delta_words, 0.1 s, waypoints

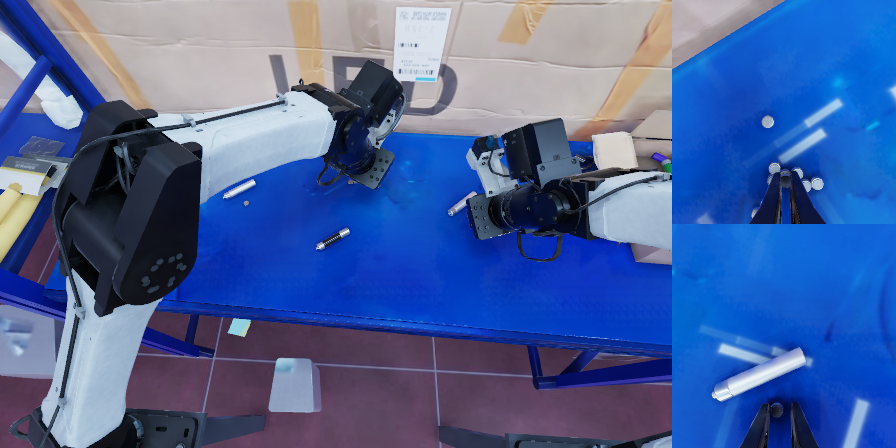R 226 541 297, -11 90 43, 97 0 24, 17. L 41 535 387, 24 91 33, 81 0 -59, 8. Camera 556, -3 89 46, 100 4 0

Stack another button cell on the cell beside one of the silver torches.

R left 10 up 50 away 20 tipaway 5 tipleft 1 open 1 L left 10 up 70 tipaway 5 ccw 1 tipright 4 close 3
